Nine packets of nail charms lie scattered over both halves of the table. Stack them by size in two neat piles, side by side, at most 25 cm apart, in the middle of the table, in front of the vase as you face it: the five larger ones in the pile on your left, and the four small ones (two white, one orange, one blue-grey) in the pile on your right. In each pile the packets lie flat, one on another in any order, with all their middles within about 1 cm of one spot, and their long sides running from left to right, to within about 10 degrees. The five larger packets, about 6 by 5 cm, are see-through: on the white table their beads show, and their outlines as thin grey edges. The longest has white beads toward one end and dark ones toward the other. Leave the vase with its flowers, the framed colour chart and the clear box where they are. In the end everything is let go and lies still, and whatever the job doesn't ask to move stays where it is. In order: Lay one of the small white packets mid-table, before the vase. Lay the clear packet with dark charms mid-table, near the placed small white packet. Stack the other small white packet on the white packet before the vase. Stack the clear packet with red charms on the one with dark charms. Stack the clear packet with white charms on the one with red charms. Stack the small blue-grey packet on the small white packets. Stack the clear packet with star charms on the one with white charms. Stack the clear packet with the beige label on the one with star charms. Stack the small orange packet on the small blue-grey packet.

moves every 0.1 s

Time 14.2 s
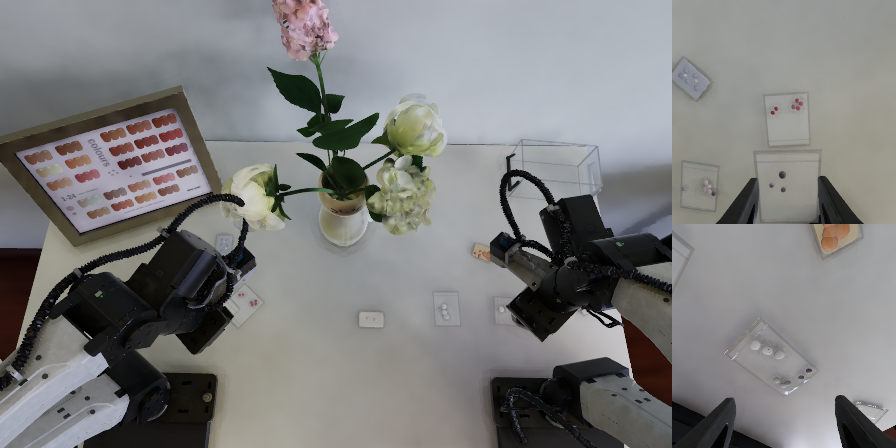C568 R577689289500600502577499564070 L455682287521596518566500424043

R547488519504510499500 L585485503509544491500
R551490522505512498500 L584492506507546494490
R555492526506513498500 L582498507506549495490
R553500522506513498500 L574506509504544497504
R551505519506513497500 L567511509503540498500
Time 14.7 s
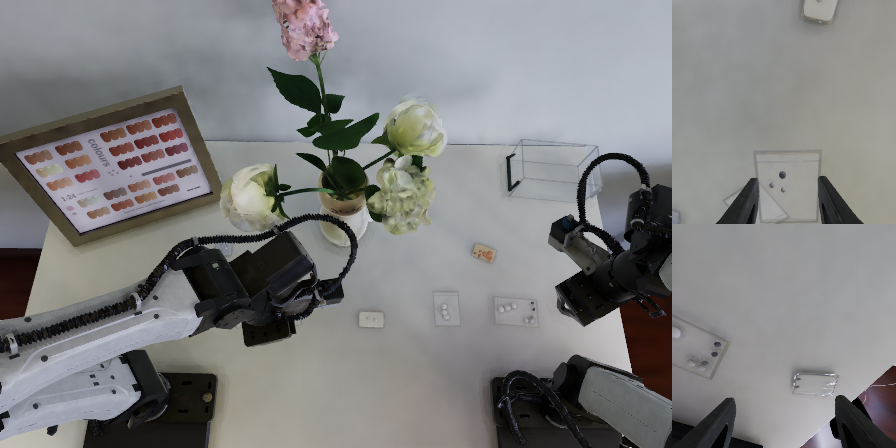C568 R597690293500600500590500545070 L479688288521598505516502401043

R532510508503509499500 L542516502500527500490
R517512498499506501500 L519519494497517502490
R507507498 L508509492497509500490
R503504498 L508502493497505498504
R502500499 L508498493498504497500
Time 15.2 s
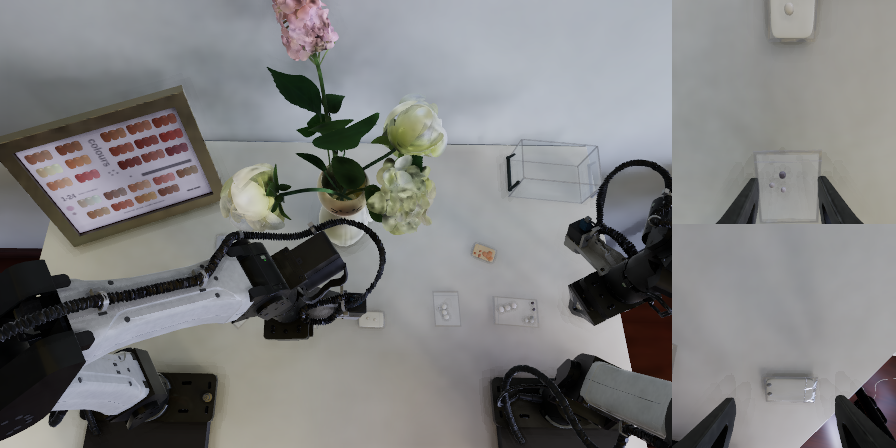C568 R603694292500600498592501539070 L484694289516599501499501400042

R502499499 L508498493498503497500
R501499499 L507498493497503497490
L507498493497503498490
L506498494497502498504
L505498496
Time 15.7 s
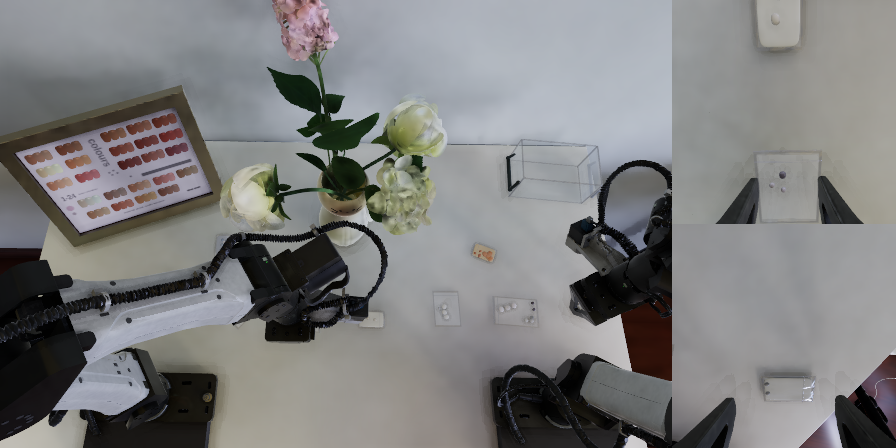C568 R603694292500600498592501538070 L485694287517599499497499400043

L504498498
L503498500500500499490
L502498501
L502498502
L502498502
L502498502
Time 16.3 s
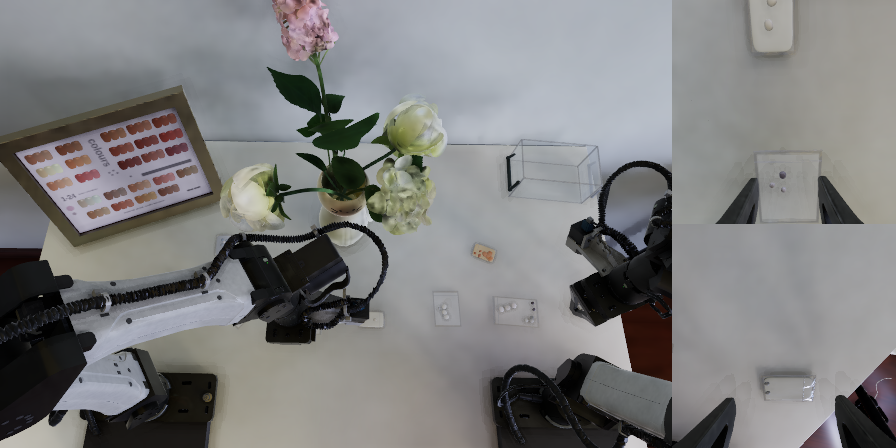C568 R603694292500600498592501538070 L485694286518598498496498400043

L501498502501500500504
hold
L500499501500500500490
hold
hold
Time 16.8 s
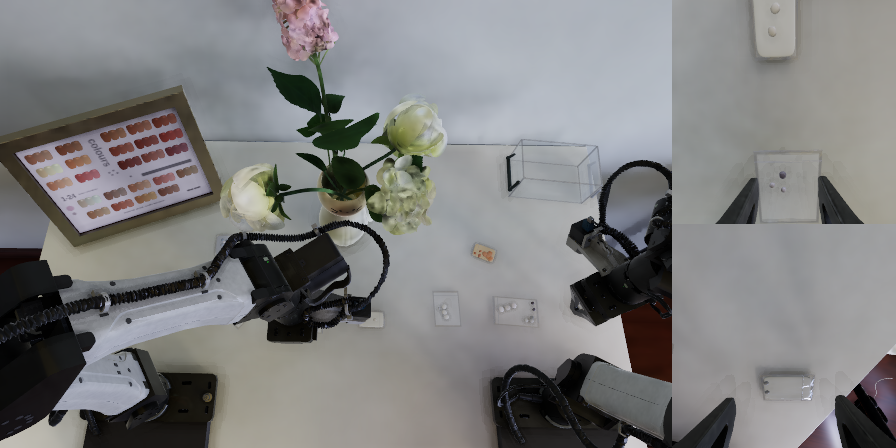C568 R603694292500600498592501538070 L486694287518598498496499400043

R501506499 L499506500500500500504
R501512500 L498511501
R501515500 L498514501500500500490
R502514503 L497516500
R502511503 L495514498
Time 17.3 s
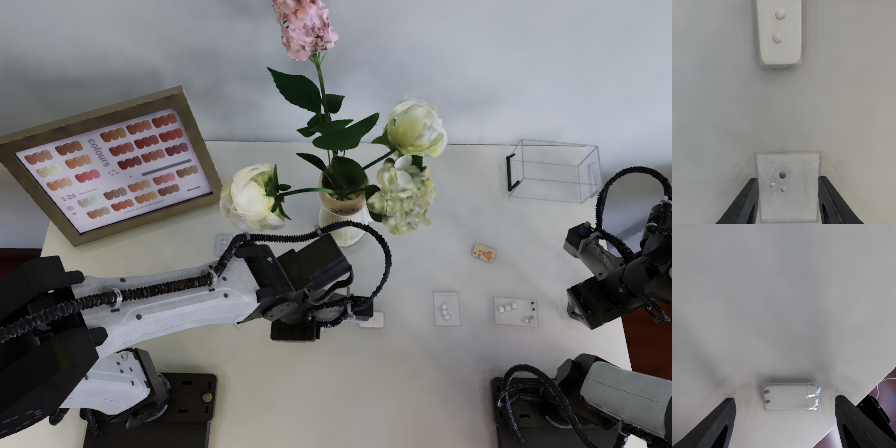C568 R603697291500600498593500538070 L487696287519598499496499400043

R502507504 L494511497
R501505503 L494508497500500501504
R501504501 L493508497
R500504501 L492508497499500502490
R500504500 L492508497
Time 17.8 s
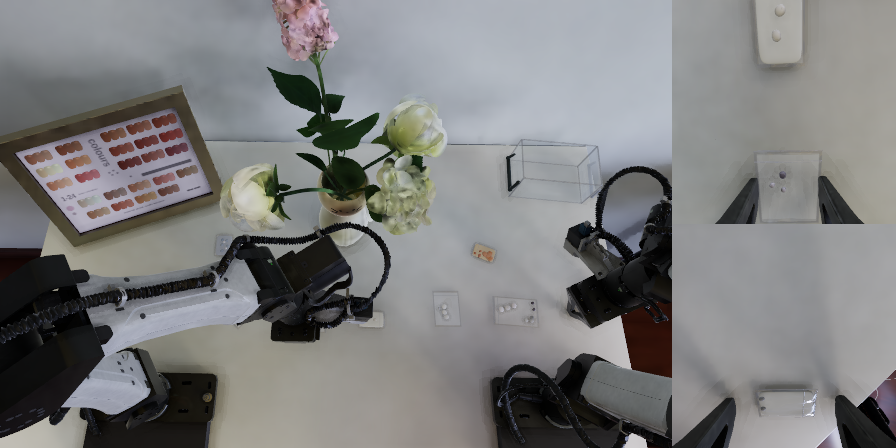C568 R603698292500600499593500537070 L487697287519598499496499400043

R500504500 L493506497
R500503501 L496504498
R500503501 L497503499500500501504
R500503500 L497503498
R500503500500500500461 L497489498499499502538
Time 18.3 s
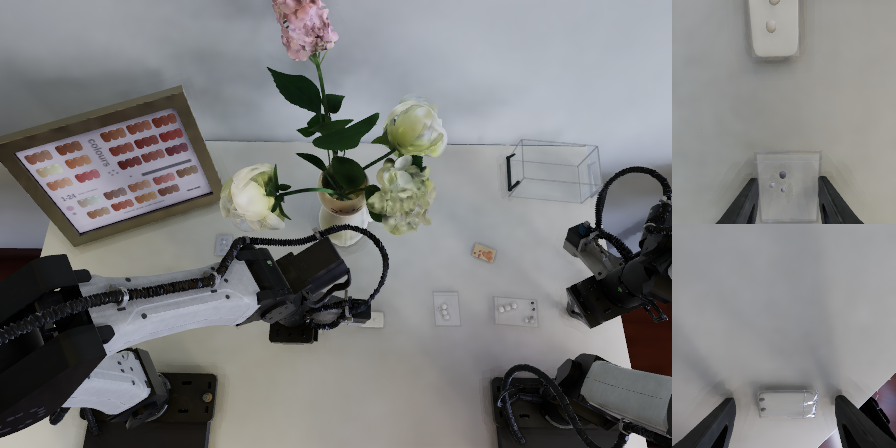C568 R604698292501600499593500537061 L486697287519598498496499400050

R500503500500500500461 L496475498498499503537
R499503499499500501479 L497466501499495501523
R498502498499500501493 L500459504501492498500
R497487495497501502493 L489467501502483495500
R495471492495501503493 L475479497501475495500
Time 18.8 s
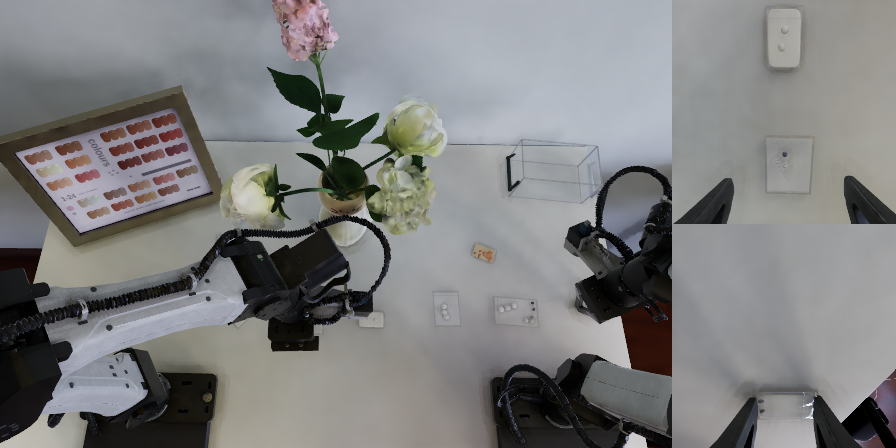C568 R603698292500600498593500537039 L487689287523597500502500400079

R492462495496504502490 L462489495500468495500
R491456501500507500490 L455494497500465495500
R471469496500511500490 L456494503502464494500
R451483488498513501490 L457493506503464493500
R437491486500514502490 L458497511505464492500
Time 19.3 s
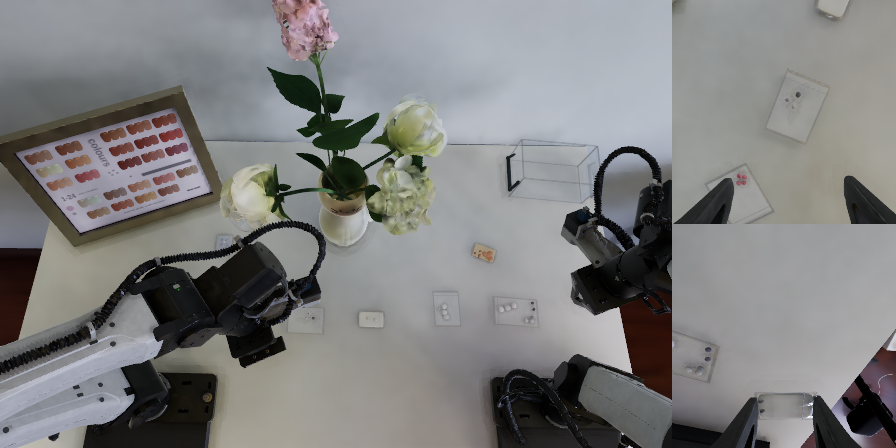C568 R595688293501600501594499534038 L471687286531594511538498408079

R434496483501517502504 L458500515506464492500
R436496485503519503500 L463507521505467495500
R438495489505520503490 L468511526504470497500
R436491495507520505490 L477514521502478500500
R433487500509521506504 L486513516502485500500
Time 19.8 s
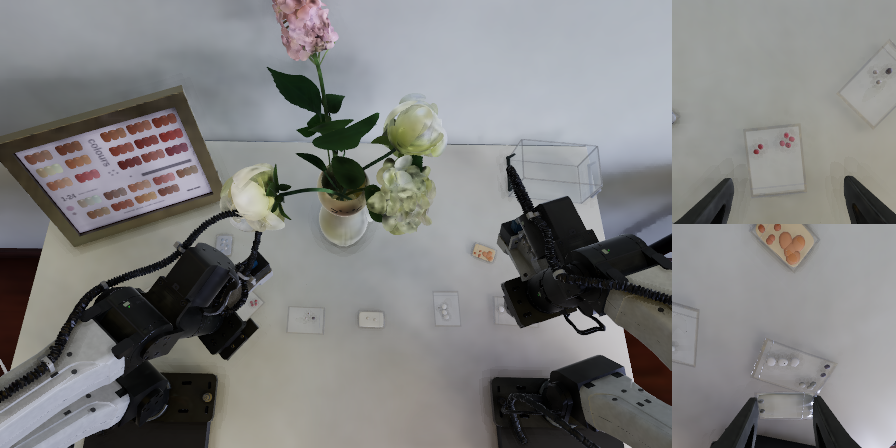C568 R567687289499600505596499529038 L458692290529593524568498426079

R429487501509522507500 L493507510502492500500
R424486504509522507490 L495502508502494500500
R418487504507522506490 L498497508503495500500
R414488502505522506504 L499496508503496499500
R413491502501523505500 L499496508503496499500
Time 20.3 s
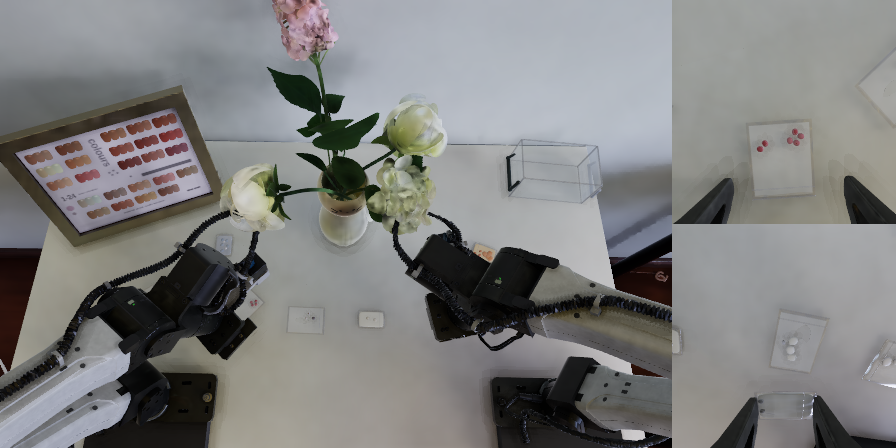C568 R539687284500600506598499518038 L457695290527594523570497428079

R414494503498523504490 L499496508503496499500
R420500507496521504490 L500496508503496499500
R426505508494518504504 L500496507503496499500
R454511503494513502500 L500496507503497499500
R477515498495508499490 L499496506503497500500
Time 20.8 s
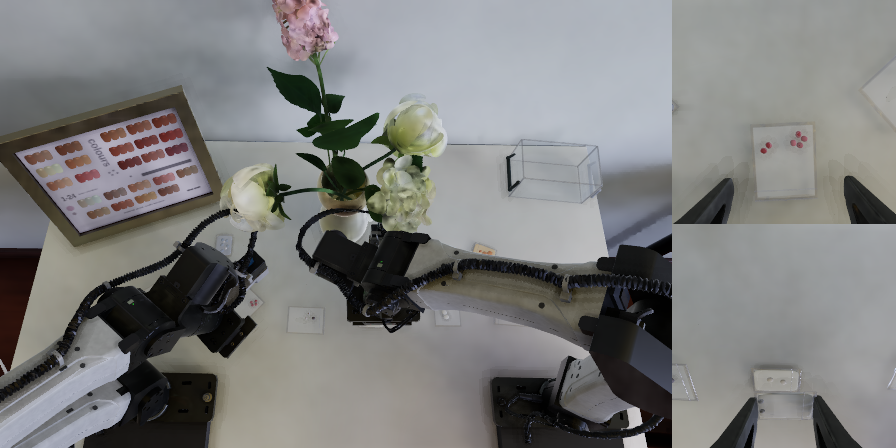C568 R514691288501600502600499498039 L457695291527593524571498430079

R492509494496505499490 L500497505503498500500
R493502495498503500490 L500497503
R492498496 L501497502
R492497496 L501498501
R492497496
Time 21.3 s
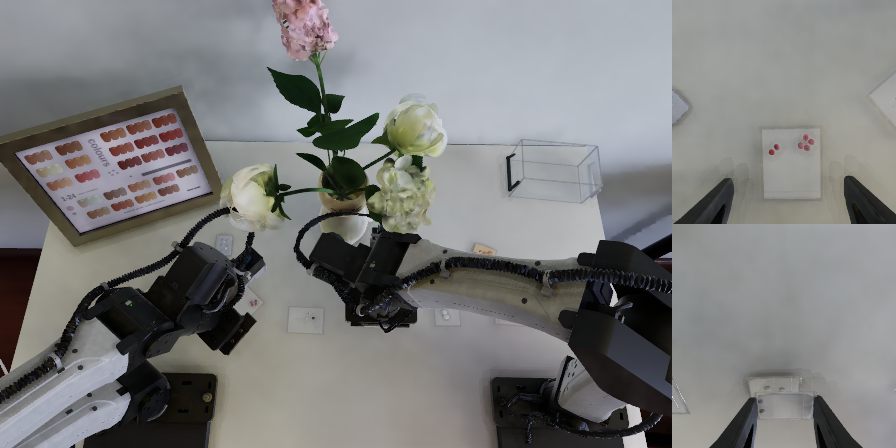C568 R514693288503600500600497496039 L456694292526593527573499431079

R492497496
R492497497
R493497498
R496498499
hold
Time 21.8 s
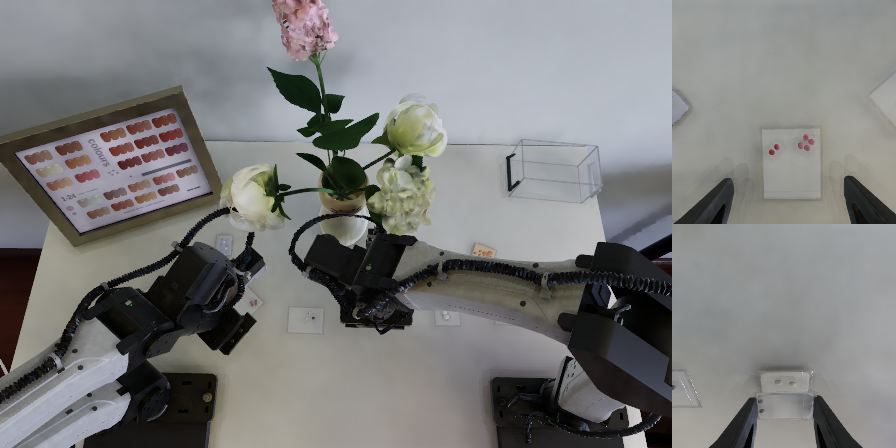C568 R512693287502600500600498495039 L456694292526593527573499431079

hold
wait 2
R500506500 L502505500
R500511499 L504511501
R500514499 L503515501
R499514500 L502517498
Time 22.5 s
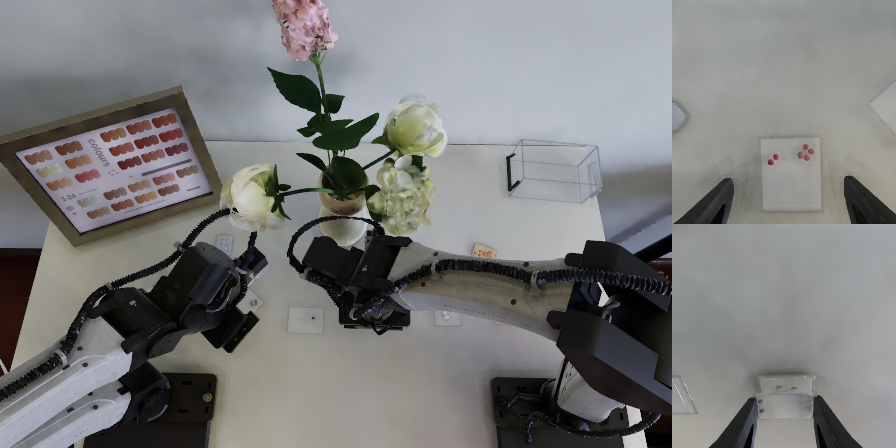C568 R511695287502600500600498495039 L457696293527592528572500431079

R501510500 L500513498
R503509499 L500508499
R505507498 L500505499
R506507498 L498506497
R506507497 L497507496498499501500
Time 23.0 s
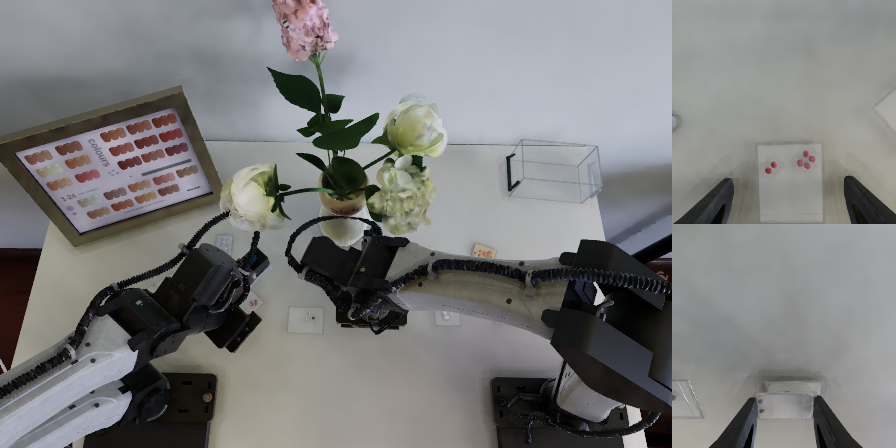C568 R510695288501600500600499495039 L458697294528592529572500431079

R506507497 L497507495497499501500
R506506498 L497506496498499501500
R503504499 L498504497
L498503497
L498503497
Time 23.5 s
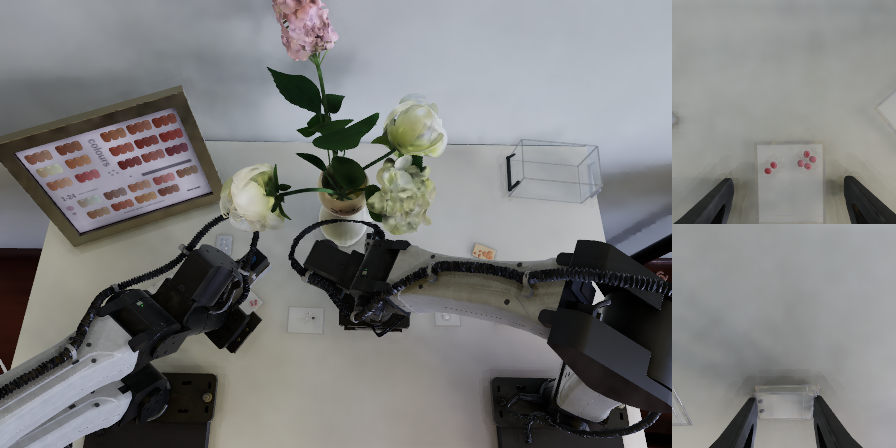C568 R511697287502600500600498495039 L458697294528592529573499432079

L498504497
L498504497
L498503497
R501499500 L498504497
R501498500 L498506497
R501498500 L498506497
R501498500 L497506496
R500500500 L500500500500500500500
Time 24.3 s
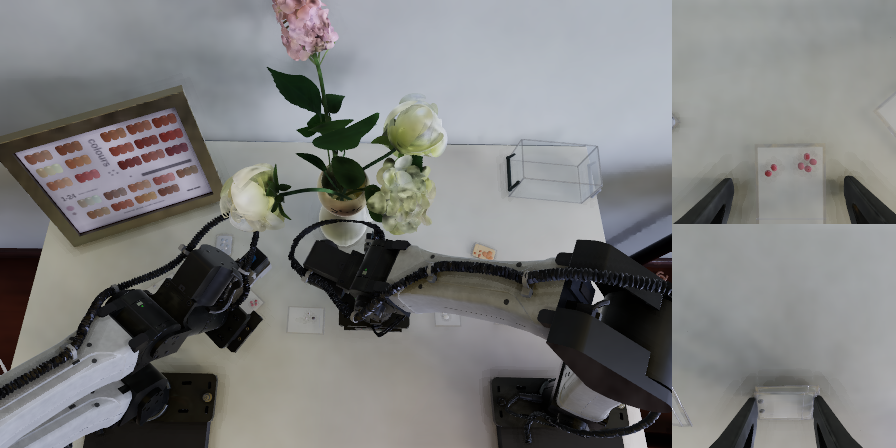C568 R511697287502600500600498495039 L458697294528591529573499432079

hold
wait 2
R499487501500500500536 L500500499500500500461
R498474501500500500536 L500500499500500500461
R500469504502499500523 L499501499499500500478
R501465506504499502500 L499500499499500500492
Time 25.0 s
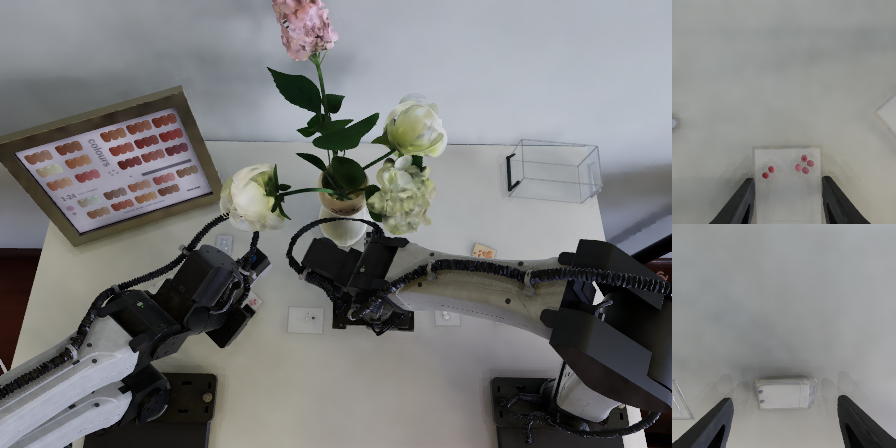C568 R512695287503600499600497495073 L459697294528591530573499432048

R515470509508498502500 L497488496497500502492
R529474511512497502500 L496475493496501503492
R544480512516496501500 L504464495499505500490
R551486514518495500500 L514456500504509496490
R548490518519494502500 L534461493505524494490
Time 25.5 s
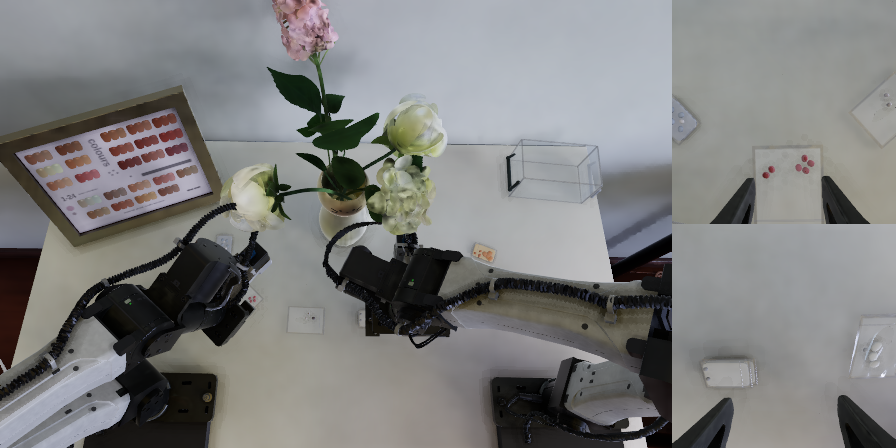C568 R526691285503600507600497498073 L460689294530591530570500429048

R544491520518494504500 L551468485506538494490
R539497522515496505500 L567479481504550497490
R535502524511497505500 L575487483503557499490
R524506521508499503500 L571495495503554499490
R515507518506499502500 L566497504504549495490
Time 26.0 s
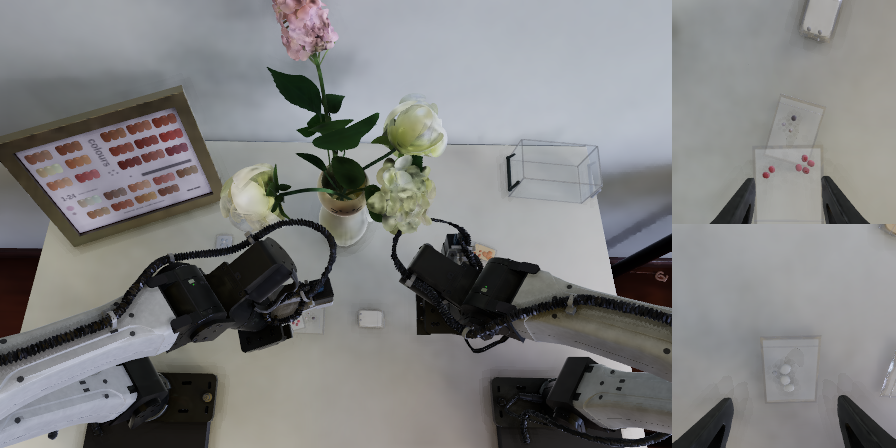C568 R543694288503599514600497498073 L480689287535593507520499402048

R504501513506499502500 L541502504502534495490
R502497511505499501500 L520510499500521498490
R500494510505499501500 L510505497499512498490
R500494510505499501500 L508500498499508497490
R500494510505499501500 L508497498499506496490
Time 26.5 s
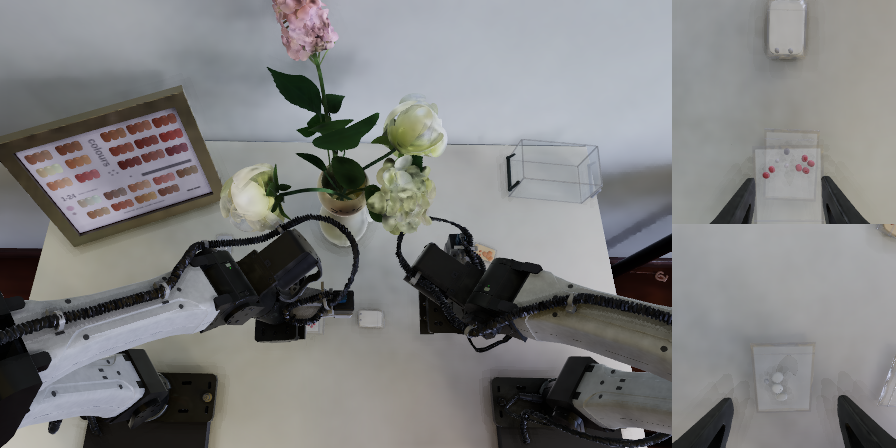C568 R544695288503599514600497499073 L484693288534594500500500400048

R500494510505500501500 L508496498499505496490
R500494510505500501500 L508496498499504496490
R500494510505500501500 L508496498499504497490
R500494509505500501500 L507496499499503497490
R499494508505500501500 L505497499499502498490
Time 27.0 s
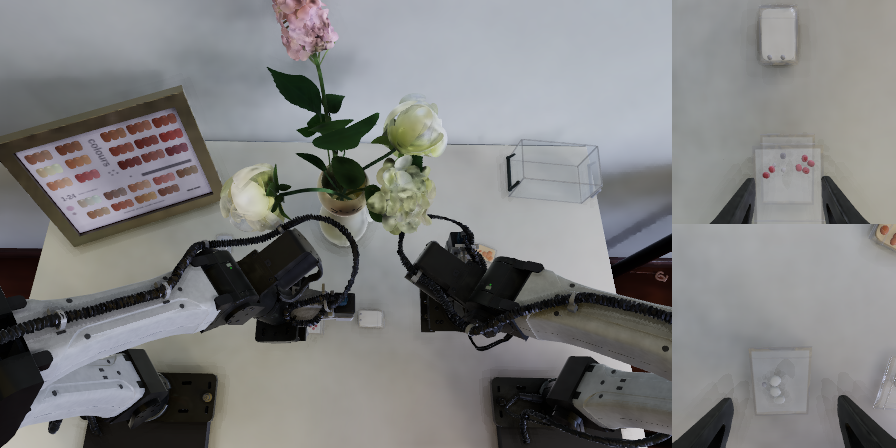C568 R544695289503599516600497499073 L485693287535594498497499400048

R498495506504500501500 L505496501
R499497504 L504496502
R499499502 L503497503
L502497502
L501499501
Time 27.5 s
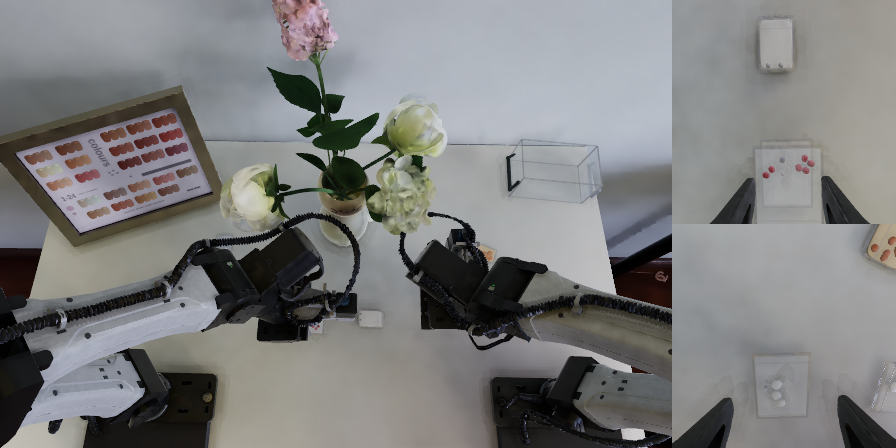C568 R544694290502598519600498499073 L486692287537593497496498400048

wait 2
R498505500 L501505501
R497511501499499501500 L501510502
R498514500 L501513502
R501518498 L499513501
R503517495497500498500 L497510499
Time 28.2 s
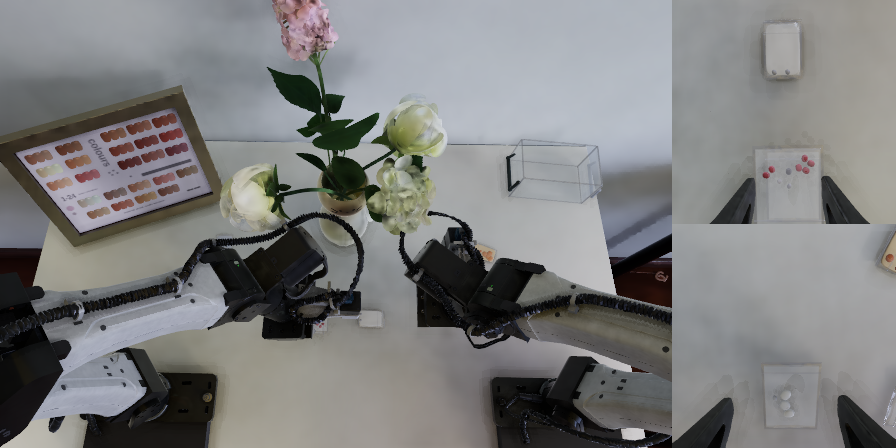C568 R543696292500598521600500499073 L488694288538593498496499400048

R503513495497500498500 L495509497
R503510495497500499500 L493509495
R504509495497500498500 L492509494
R505509494497500498500 L491510494
R505509494496500498500 L491510494
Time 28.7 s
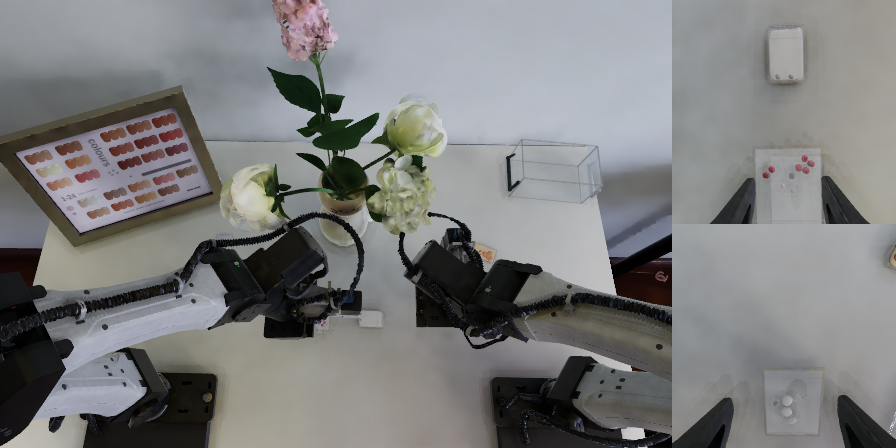C568 R542697292500598521600501499073 L488694288538592498496500400048

R504508494497500498500 L492508495
R502505496497500499500 L495505497
R500503497 L498502499
R499502498
R500501498
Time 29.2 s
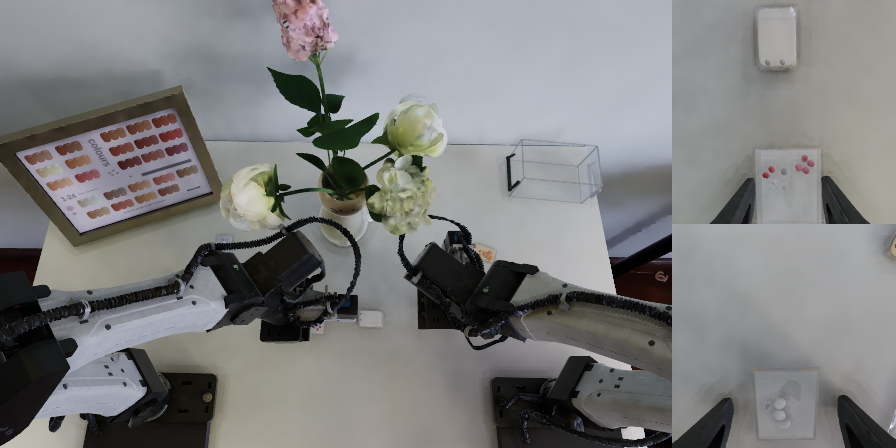C568 R543698291501598519600499499073 L487696287537593497496499400048

R499501498
R500501498
R500501498
R499501498499499500461 L498486499499499501523
R500501498499499500461 L496472498498498503523
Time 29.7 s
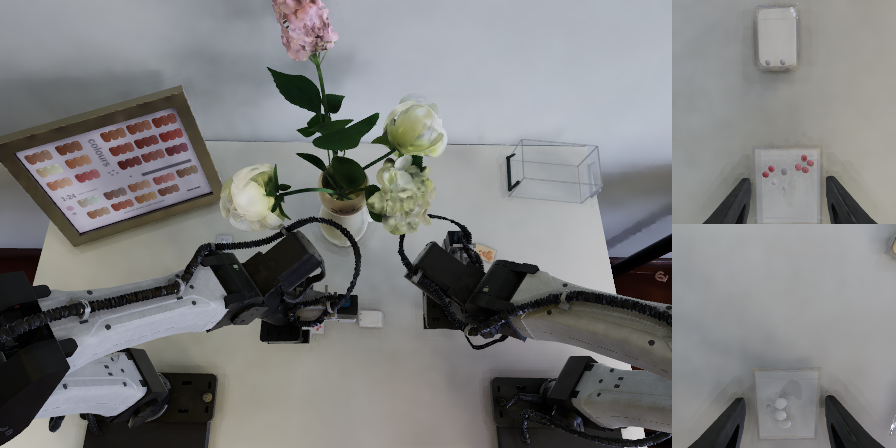C568 R543698291501598519600500499049 L487696287536593497496498400062

R500501498499499499478 L494462499498494502517
R501501497499500499492 L495455501500489499500
R504484495498500497492 L474467490499483499500
R507467493496499495492 L453482478497478501500
R496456497499495498490 L434493478496481501500
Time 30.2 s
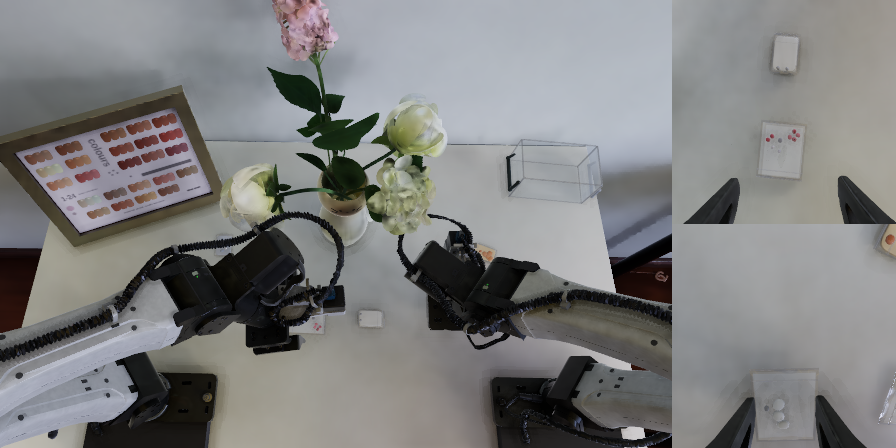C568 R544696291503598517600497499042 L481683284542591503509499400071

R481448503504490503490 L425500482495486502500
R459457499506474506490 L434496508501494501500
R442467491507459506490 L447490523505504501500
R429478486505445504490 L450497538505513507500
R422485486502438502490 L450501548505518513500
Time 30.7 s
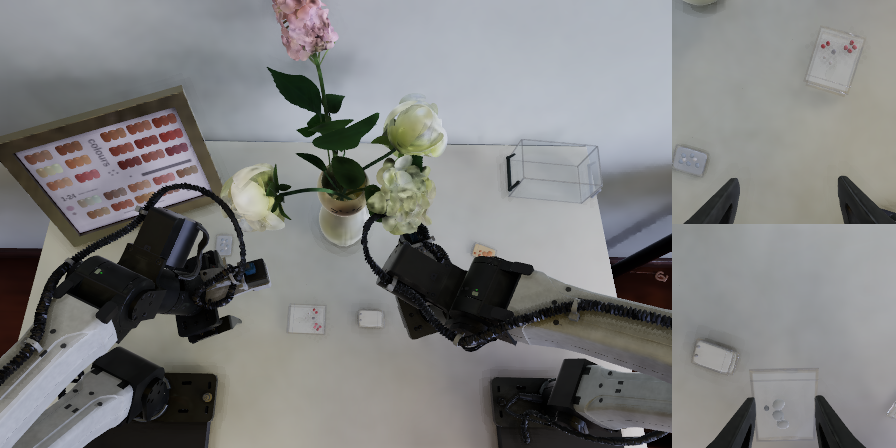C568 R528685289492598520592500539041 L455684295537592512526502403071

R419489491500436501490 L457505559503521519500
R417488493499435501490 L464507565502522523500
R416488496500436502490 L480507567502520523500
R416490496500436503490 L493507566503517523500
R423496495502442503490 L502505547503512516500
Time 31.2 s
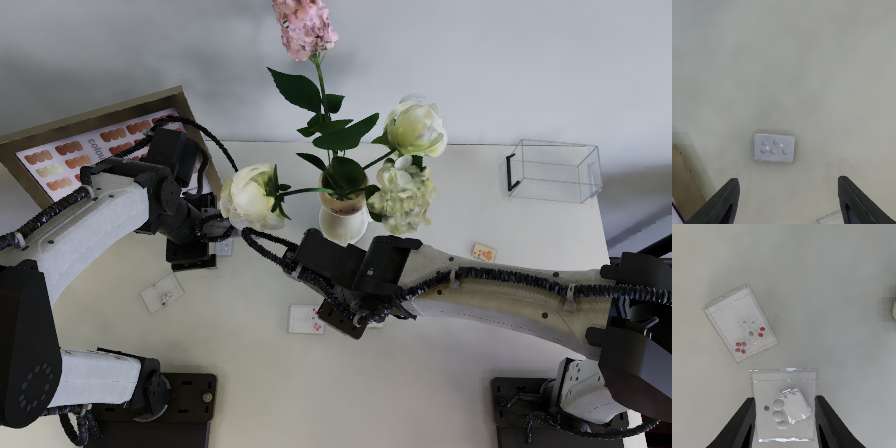C568 R497686290483598508541500591041 L447690319516599503506502400071

R430502494502449504490 L507502527502509510500
R458511489500465500490 L501502505499505506500
R481517487499478497490 L497504493496503504500
R495510488498488498490 L496502493496502503500
R495501491499493500490 L496501493497502503500
